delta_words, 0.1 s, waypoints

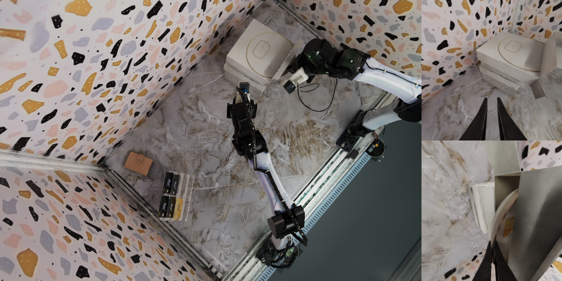R 306 946 436, -46 83 32, -65 -56 52, 5. L 110 920 320, 3 48 88, 100 -2 -2, 16. Camera 1164, 0 99 16, 100 0 0

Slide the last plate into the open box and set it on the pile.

R right 4 down 11 near 3 tipright 1 close 5 L right 19 up 28 away 29 tipaway 6 cw 2 tipleft 1 open 1
